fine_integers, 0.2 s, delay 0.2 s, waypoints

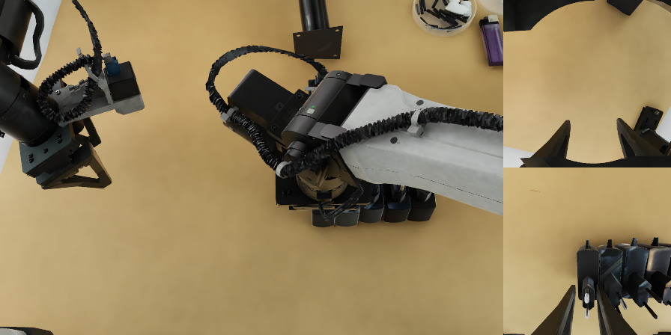R 231 -15 62, 16 0 -99, 1 -100 0, 28. L 248 252 128, -7 -35 -94, -90 -39 21, 62. Camera -4 0 701, 38 10 -92, 3 -99 -10
23076,-1487,6247,31282,203,2509,2847,24786,25191,12776,23626,-14997,1812,6191

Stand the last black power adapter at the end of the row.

23076,-1487,12247,31841,122,3321,6158,24846,25246,12758,23581,-14949,1721,6320
